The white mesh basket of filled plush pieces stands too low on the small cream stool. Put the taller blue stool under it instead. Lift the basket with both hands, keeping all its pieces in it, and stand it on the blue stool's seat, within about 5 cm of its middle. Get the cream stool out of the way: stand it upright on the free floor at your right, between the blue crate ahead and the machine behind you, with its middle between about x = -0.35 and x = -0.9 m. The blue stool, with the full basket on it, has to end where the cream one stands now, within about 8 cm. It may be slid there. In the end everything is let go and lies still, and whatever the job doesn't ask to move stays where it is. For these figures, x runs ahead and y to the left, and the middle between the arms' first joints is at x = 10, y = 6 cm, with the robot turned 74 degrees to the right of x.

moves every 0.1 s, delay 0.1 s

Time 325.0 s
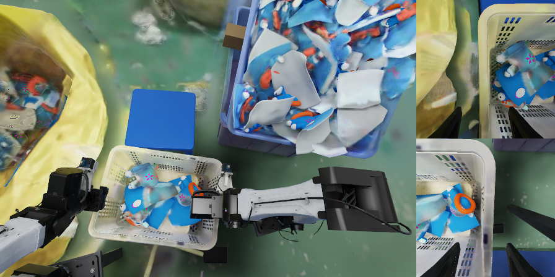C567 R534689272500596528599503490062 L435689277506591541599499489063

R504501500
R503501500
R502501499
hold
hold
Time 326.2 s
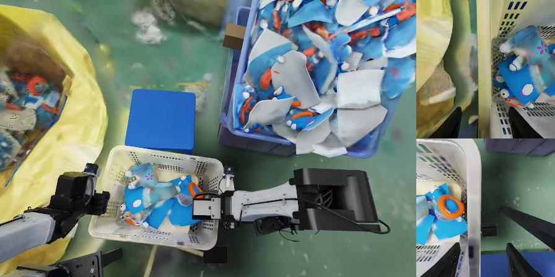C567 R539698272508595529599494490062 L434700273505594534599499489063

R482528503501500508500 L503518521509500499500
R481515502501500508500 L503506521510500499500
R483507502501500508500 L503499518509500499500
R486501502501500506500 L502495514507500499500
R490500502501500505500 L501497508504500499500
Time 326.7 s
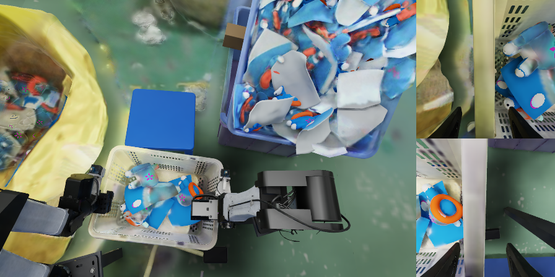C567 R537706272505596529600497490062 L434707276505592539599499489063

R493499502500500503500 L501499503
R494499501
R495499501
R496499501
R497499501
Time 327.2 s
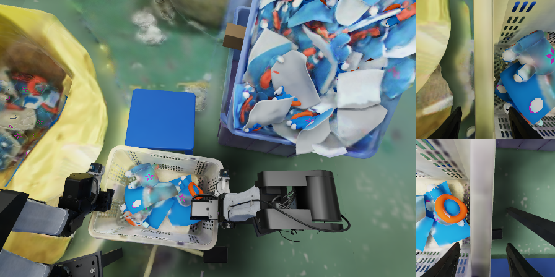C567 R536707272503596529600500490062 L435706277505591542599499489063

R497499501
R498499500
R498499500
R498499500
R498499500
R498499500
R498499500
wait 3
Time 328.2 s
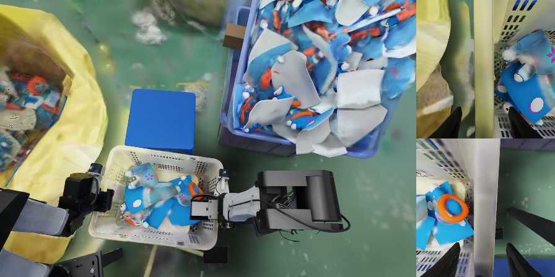C567 R535706272502596529600500491062 L435707277505591541599499489063

hold
R500500500500501500460 L500501500500500500460
R500500500500501500460 L500501500500500500460
R500500500500501500460 L500500500500500500460
R499500500500501501477 L500499501500500500477
R498500500500500501480 L500499501500500500482
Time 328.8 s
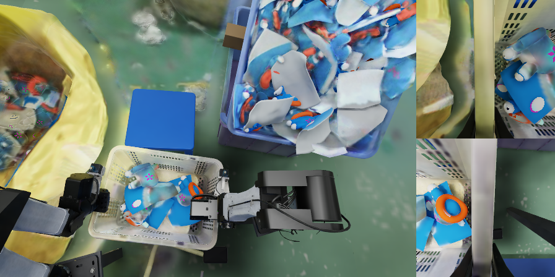C567 R536706272503596529600499490021 L434707277505591541599499490020

R498500500500500501480 L500499501500500500482
R498500500500500501480 L500499501500500500481
R498494501 L500492502
R498487503 L500486504
R498476505 L500475506
R498468507 L500467510
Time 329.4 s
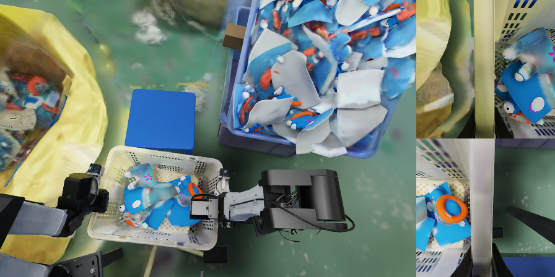C567 R535705272503596528599500490021 L434705276505592540600499490020

R498458510 L500457513
R498452511 L500450515
R497442514 L500441517
R498435515 L500434519
R494437532501497498490 L496436529500500500490
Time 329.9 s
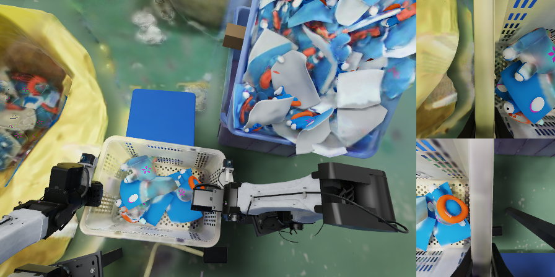C567 R535687276502596529599501489021 L434688281505591541600499490020

R491442548501495499490 L492440538500498500490
R486460568500493499490 L487458550500495500490
R483476578500491499490 L485474556500494500490
R480490583500489498490 L483488559499493500490
R476496586500488499490 L482492559500493501490
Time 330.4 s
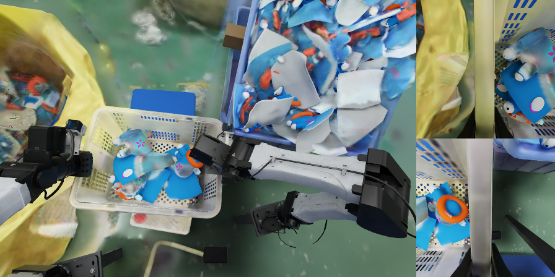C567 R531669299501596528600500493021 L430671299504591541600498495020

R476497590502488500490 L483490562501492501490
R477495593503488501490 L484487564503492502490
R480496594503488501490 L487486567503492502490
R481496594503488501490 L489487566503491502490
R486498592503488501490 L495489566502491502490
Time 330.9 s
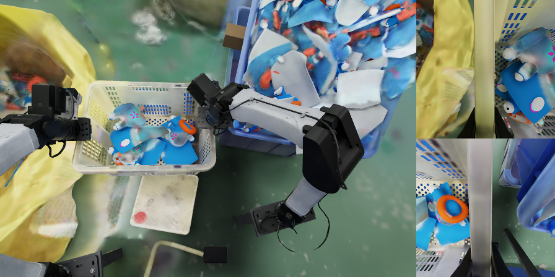C567 R524668336499596527600500505021 L423671324500592539600497506020

R490499590502488501490 L500491564502492502490
R495500584501489500490 L505492559501492502490
R497500578501489500490 L508493553500492502490
R498510561500490500490 L509502542500493502490
R498519548500491500490 L508511533499494502490
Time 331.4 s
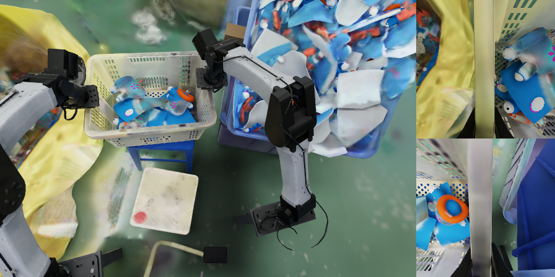C567 R523668372495596529599500515021 L423671350495591541599498517020

R497528526499493500490 L506521517498496502490
R495532514499495500490 L503525509499498502490
R494526506500496501490 L500518504
R493520507502497501490 L497512506502499503490
R492513508503497502490 L497505508503499503490
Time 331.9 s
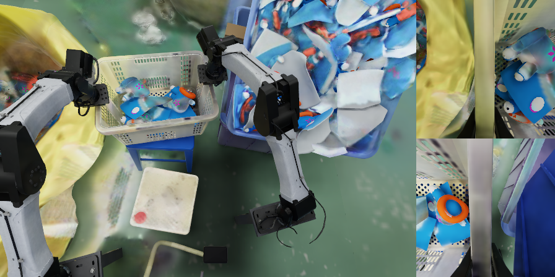C567 R524678380495597525598500519021 L426681354495593537598497520020

R492509507504498502490 L497501508504500503490
R492507507503498501490 L497499508504500503490
R493506506503498501490 L497498507503500503490
R493505505503498501490 L497498506503500503490
R493504505503498501490 L497498506503500503490
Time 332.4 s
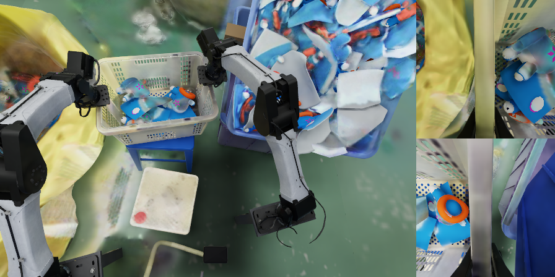C567 R524679381495597526598500520021 L426682355494592538598497521020

R494504504502498501490 L497498506503500503490
R494503503 L498497505502500503490
R495503502 L499498504
R497502500 L499498502
R498500499 L500498502
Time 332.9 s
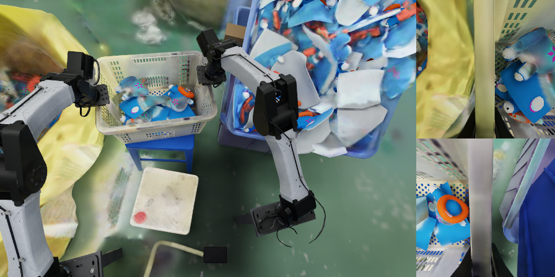C567 R523681383493596527598501520021 L425682356493592539598499521020

R498500499 L500498502
R498500499 L500498502
R498500499 L500498502
R498500499 L500498502
R498500499 L500498502
L500498502
L500498502
L500498502
L500498502
L500498502
R499499498500500499540 L500498502501500501540
R499499498500500499540 L501498502501500500540
R500499498500500500537 L501499501500500499537
R507502500498503501509 L500505494497499495509
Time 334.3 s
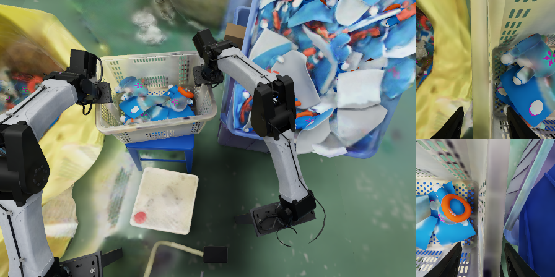C567 R520680382493595529597499525060 L425680358488590543598503520060

R512502502498505502500 L499508491496499495505
R512502502498505502500 L499509491496499495500
R510502501498504502500 L499508491496499495500
R504502498498502501500 L501508491496500496500
R497492491 L503498487496500497500
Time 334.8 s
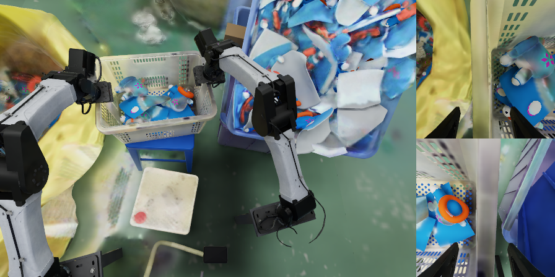C567 R523681383494596529597499522066 L425680358490590543598501520067

R493482486 L505487484497500498500
R492469480 L505470481
R489453477 L506451481
R483445467502492501500 L495443473502504497500
R480447456502486501500 L484447463501507495500
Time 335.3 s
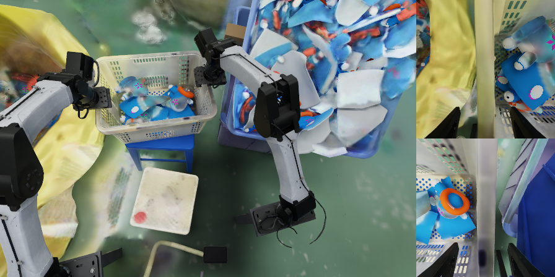C567 R522676378494596527598500521066 L425678350492593536598500520067

R479461442501476500500 L474462446498512492500
R477472436501467499500 L465475438497515491500
R476482433504460500500 L466482433498517490500
R474486435507456502500 L472482433501519489500
R474489436509454505500 L479481436504519490500
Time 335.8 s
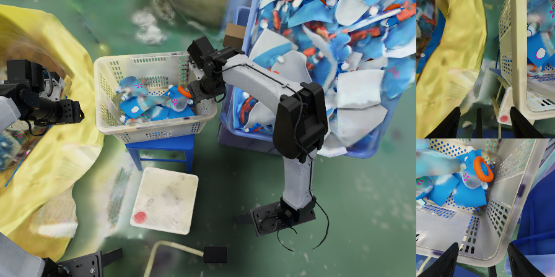C567 R517666353489597522586498551066 L411668326506595531599490513067

R472490439511453507500 L483481439507518490500
R472496441513452509500 L488483445508516492500
R473502441514450510500 L491486449509515493500
R474516447514450511500 L495489457509513494500
R474526454514450512500 L497490462509512495500
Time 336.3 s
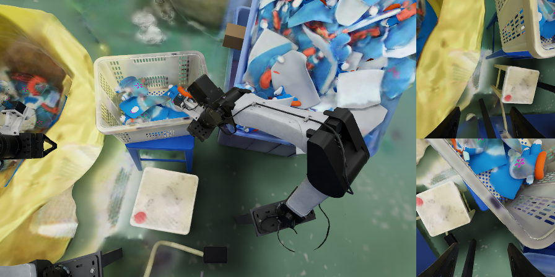C567 R514669324473595517545497589066 L401664301521592533597477501067

R474538464514451512500 L502491477508510497500
R474544469515452513500 L506491491506508498500
R475548474516453515500 L508491500505507499500
R478555474516453514500 L508492502504505499500
R482554473517454515500 L507492501504504500500
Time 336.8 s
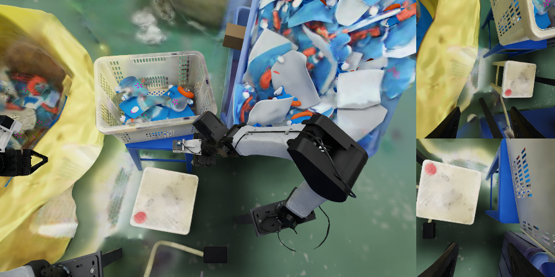C567 R513690308459591507493489599066 L399664293526590536596474495067

R483550473518454517500 L506493501503504500500
R485546471519455519500 L505494501503503500500
R487544469520455520500 L504496501
R491541466521455521500 L502498500
R494538465522455521500
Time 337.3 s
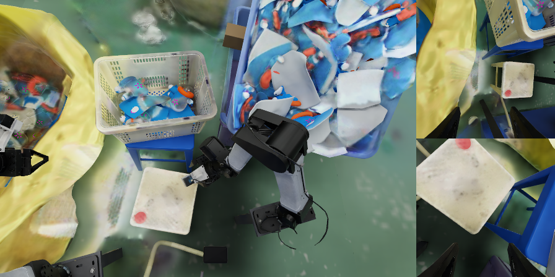C567 R516717295449586495448474581066 L400662293527589538596474491067

R497533465523457522500
R498529465523459522500
R500523466522463522500
R500519468520465521500
R499513473518470520500
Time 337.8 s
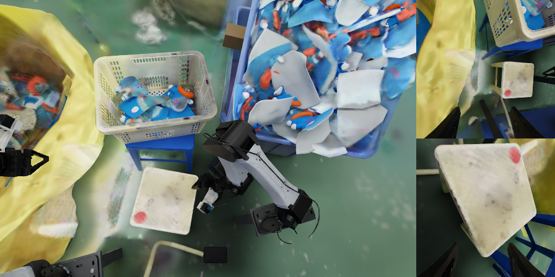C567 R521735281440579486425451544066 L401662293527588538596474491067

R500511475517473519500
R497503483512480514500
R495498488508487510500
R492493494504491508500
R495496493502494505500
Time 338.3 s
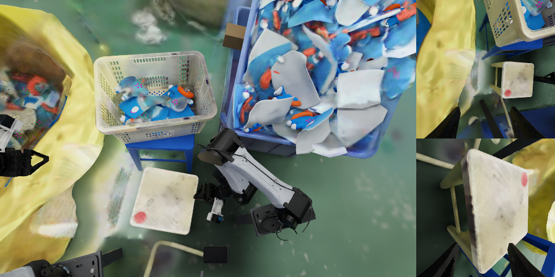C567 R523740276433573483426435517066 L401662293527588538596474491067

R498498492500495503500
R500499492499496502500
R502501492498496501500
R502502493
R502502495
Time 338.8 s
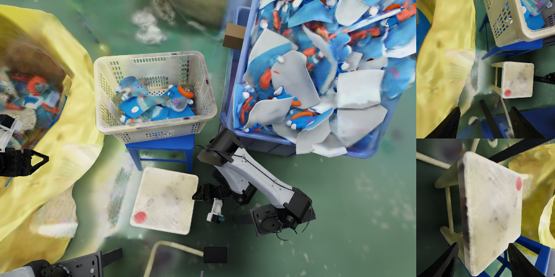C567 R521738275431570482428432513066 L401662293527588538596474491067

R502501497
R502501498
R502501499
R502501499
R502501500
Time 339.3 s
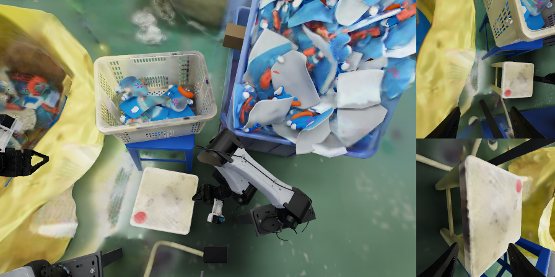C567 R521739274431570480428432513066 L401662293527588538596474491067

hold
hold
hold
hold
R498507502501501500529
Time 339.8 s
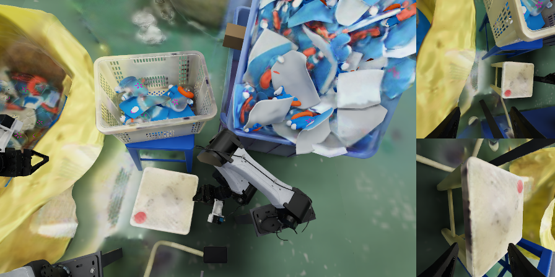C567 R522739274432570480427433513066 L401662293527588538596474491067

R497514503502500500529
R494522504503500501515
R492526505503499501500
R487528505503498504500
R483528506502497507500
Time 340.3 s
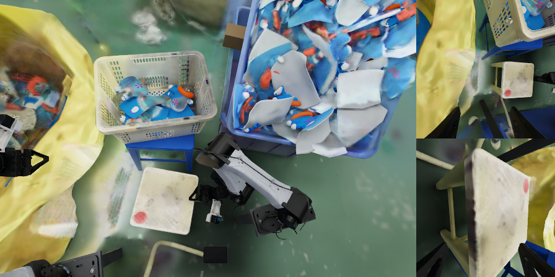C567 R520746275431569480428432512094 L401662293527588538596474491067

R480524504500496510500
R478519501498494512500
R478512500497493513500
R479507500496493514500
R484504499496493512500
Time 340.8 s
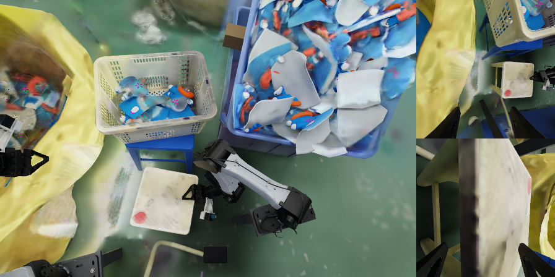C567 R511756277423560476437422507094 L401662293527588538596474491067

R488503498496494511500
R493501499497496507500
R497499500498498504500
R500498500
R500499502
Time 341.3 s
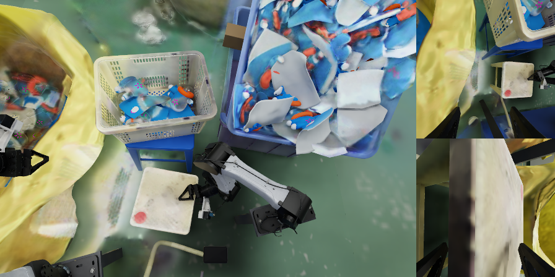C567 R507757276420551468445417506094 L401662293527588538596474491067

R500499503
R500499503
R500500502
hold
hold
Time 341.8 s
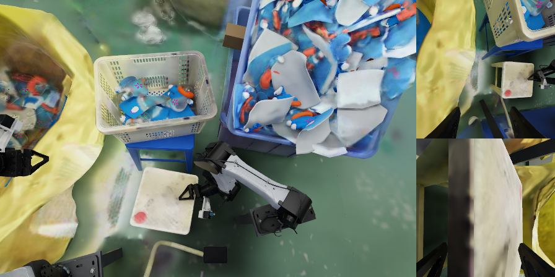C567 R507757276419550468445416507094 L401662293527588538596474491067

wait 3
R499499501500500501460
R499499501500500500460
R499499501500500500460
R501502500500501499460
R503505499498502496460
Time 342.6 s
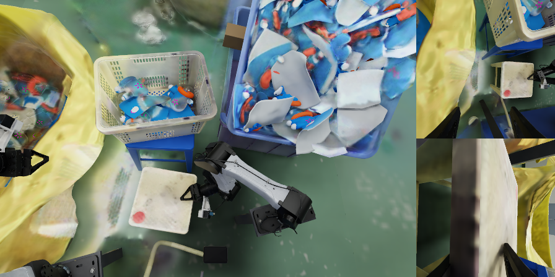C567 R505755277417546469451413502051 L401662293527588538596474491067

R509511496495503492460
R510512496495503491460
R510511495495503491460
R502504496495502492490
R496498497495503492490
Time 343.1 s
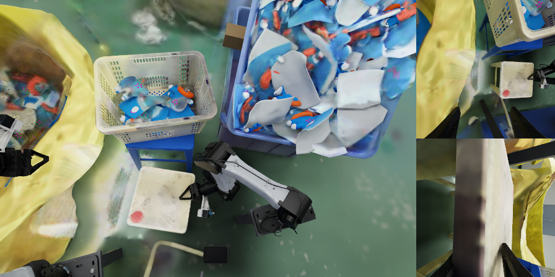C567 R504754277416544469453412501049 L401662293527588538596474491067

R484487501495503492490
R474477503495503493490
R468467504496502496490
R465459506496502500490
R469454504497501503460
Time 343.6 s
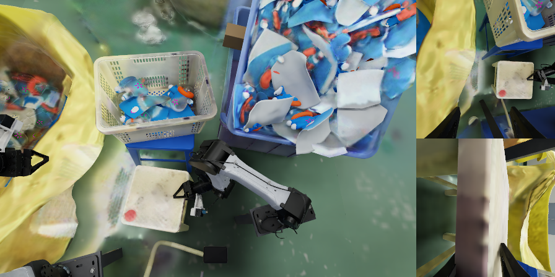C567 R496746279418549470448415503042 L401662293527588538596474491067

R473451502497499505461
R477446501497498508465
R478440500498497512470
R473432501501494518471
R464423505504493525471
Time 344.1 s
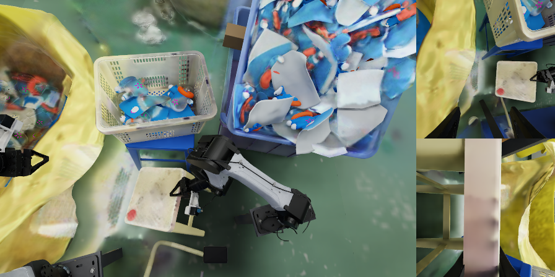C567 R495736278421554470441420511030 L401662293527588538596474491067

R459426508508491528490
R452428511512490533490
R451431512514489534490
R453435511513489534490
R454436510513489533490
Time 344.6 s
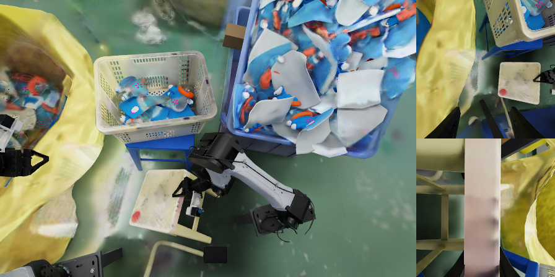C567 R497733277424557469436425518030 L401662293527588538596474491067

R454436510513489533490
R456438509513489533490
R462443506512489531490
R472453502510490526490
R483464498508492521490
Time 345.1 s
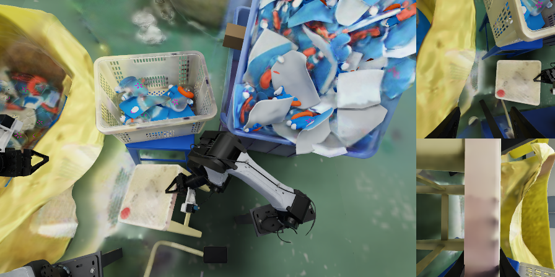C567 R489725280418549469446417512030 L401662293527588538596474491067

R489473497506494516490
R491479499506496513490
R493483503506498511490
R493486505505500509490
R494489506505501508490
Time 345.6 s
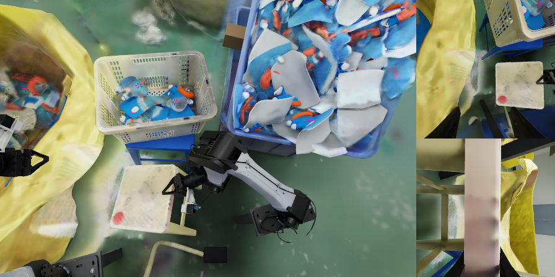C567 R486720278416541464454411507030 L401662293527588538596474491067

R495491506504502506490
R497494506503502504490
R498498504502502502490
R499500504
R500502503
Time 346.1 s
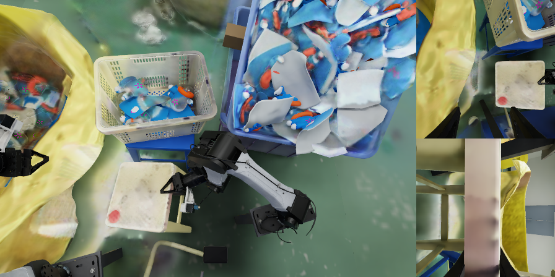C567 R485717279414536465460408504030 L401662293527588538596474491067

R501503503
R501503502
R500485501500501501490
R500468500499500503490
R500445500499499506490
R494426502500498511490
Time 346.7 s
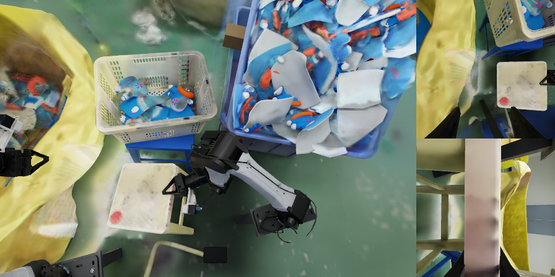C567 R487715278414537465458409505030 L401662293527588538596474491067

R493410503501497515490
R497405501501496517490
R503404499500496517490
R507405497499496517490
R510406498499497517490
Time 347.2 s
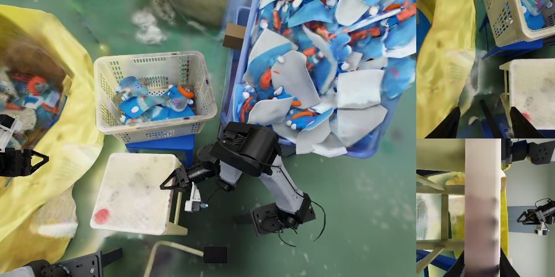C567 R487682278410523464473404504030 L401662293527588538596474491067

R512405499499498517490
R516406503499500518490
R518408506499502517490
R522411509498503516490
R524412511497505516490
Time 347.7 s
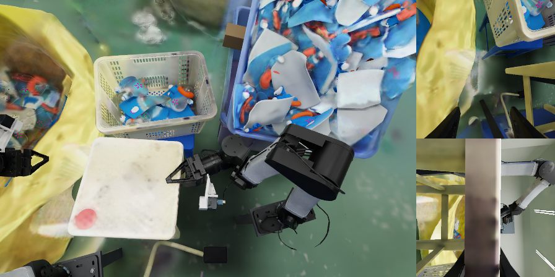C567 R494646277408502461496400505030 L401662293527588538596474491067

R528414514496506515490
R530416516495507514490
R533417524498512515490
R534416531500517517490
R537416539503523518490
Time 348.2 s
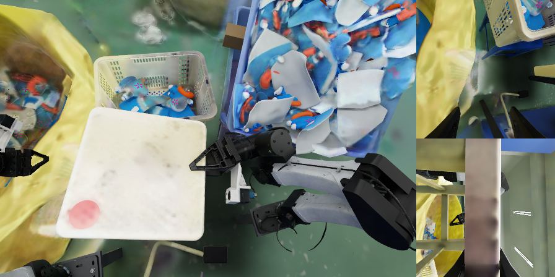C567 R508614278409485461515401503030 L401662293527588538596474491067

R538414545504527520490
R541412549505531521490
R544410551505534523490
R549412551505536523490
R553413551505537524490
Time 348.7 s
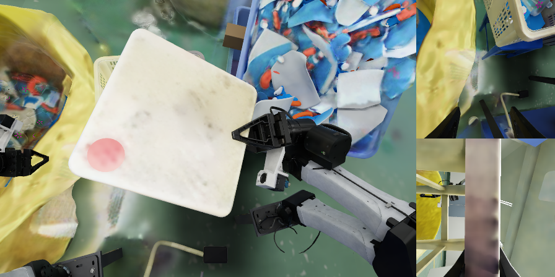C567 R525589289405476481528406481030 L401662293527588538596474491067

R558415550504538525490
R562417548503539526490
R568420544504540527490
R574421542505541528490
R579425539505542529490
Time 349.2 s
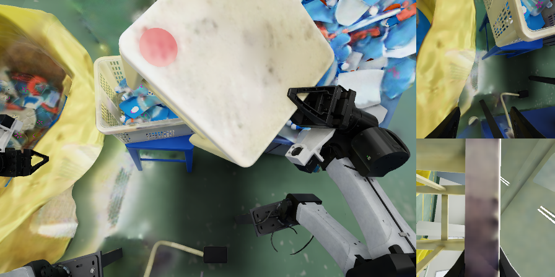C567 R545571302406470517520413455030 L401662293527588538596474491067

R584428537505542531490
R589432532506542532490
R594433528508542533490
R600435522511542533490
R604437516513542533490
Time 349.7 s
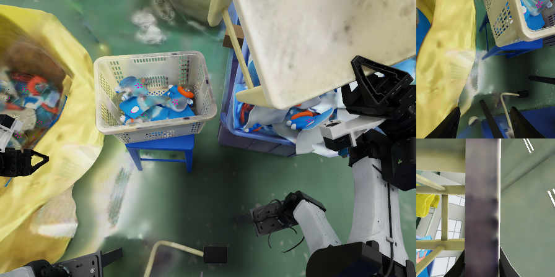C567 R570561312425467557494417445030 L401662293527588538596474491067

R610441510516541532490
R614444504518541531490
R617448495521541529490
R618450486523541526490
R618453476526541522490
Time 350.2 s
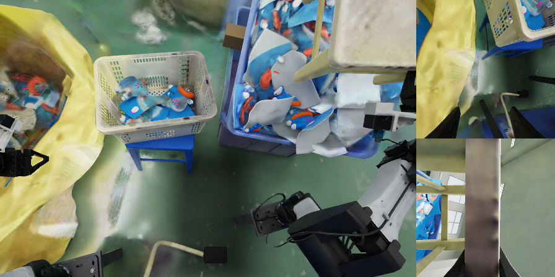C567 R602556316461463584473417451030 L401662293527588538596474491067

R619455469527542519490
R618460461528542516490
R616463455529542513490
R614469448528541510490
R613474444528541508490
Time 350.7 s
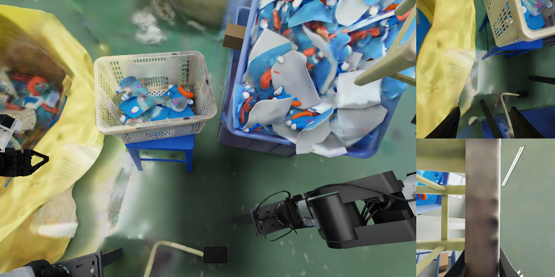C567 R637556309500458591459417462030 L401662293527588538596474491067

R610482439525541506490
R605488437523541504490
R599498436520540503490
R594506437517538502490
R588518439514536504490 L510509504501506503500
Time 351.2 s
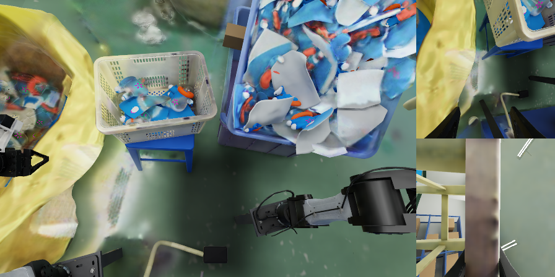C567 R671566295531457585453416475030 L401662293527588538596474491067

R583525441511533504490 L520518508501511506500
R575533445508530505490 L532529512503517509500
R569539448505528505490 L535534516505521512500
R561544452503526505490 L537539519508523514500
R556548455501524505490 L538543522510525516500
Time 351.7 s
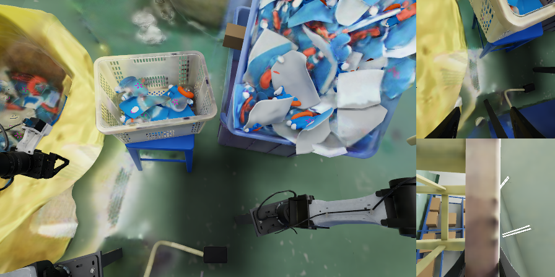C567 R696591281554467578462408488030 L413670294528590534594481473067

R550555458500521506490 L542545522511526517500
R546561460498519507490 L543545523513527518500
R541567463498516508490 L543542524516526519500
R536569465497515508490 L543540524518526519500
R532570467496513507490 L543537527520525518500
